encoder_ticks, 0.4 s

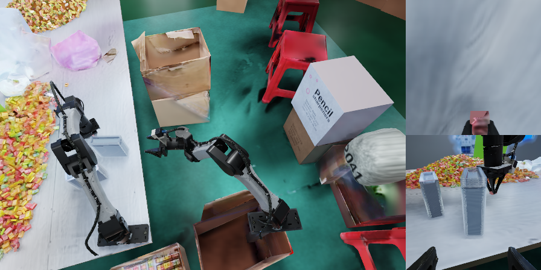R joints 45 146 89 55 -40 0, 368 207 98, 9 100 -3, 100 -9 -2, 70. L joints 21 140 126 -70 -1 -9, 467 490 56, 9 5 -99, 50 -86 0, 15. Camera -146 -20 990, 52 -3 -86, -9 -100 -2
2557,3708,3062,2669,1592,2047,70,2287,3643,3486,1250,2038,1941,15

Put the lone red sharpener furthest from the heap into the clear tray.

2557,3708,3062,2669,1592,2047,70,2287,3394,3445,1070,2017,1707,9
